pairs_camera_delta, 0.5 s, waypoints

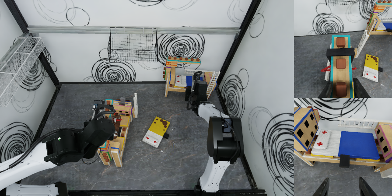R 260 -42 997, 4 -35 94, 100 2 -4, 45. L -162 84 674, 10 -37 92, 99 10 -7, 31. Camera 897, 1 -64 -77

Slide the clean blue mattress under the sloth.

R: position x=+3 y=-16 z=+8 rotation rx=+2.7 ry=+1.1 rz=+3.3 grip=-1 | L: position x=-1 y=+1 z=+1 rotation rx=-0.2 ry=-0.6 rz=+0.2 grip=-31
